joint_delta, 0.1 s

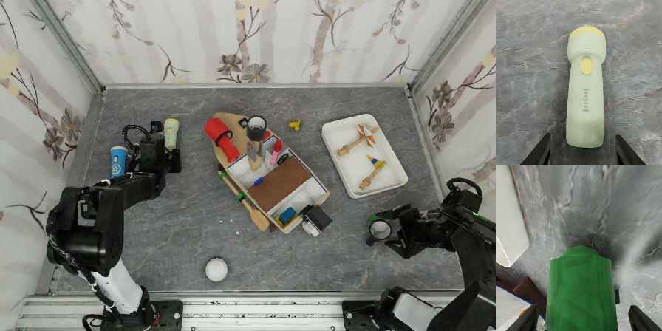R joints -32 71 40 -51 -30 35, 208 -333 62, 32 40 -86, -83 -32 -45, 78. L joints -4 108 51 15 -4 -4, 461 291 29, 73 2 -68, 2 -100 -2, 59. Camera 2 36 858, 45 0 -89, 0 -100 0

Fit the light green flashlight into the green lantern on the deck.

R513518487546502523501 L505520510522511503501
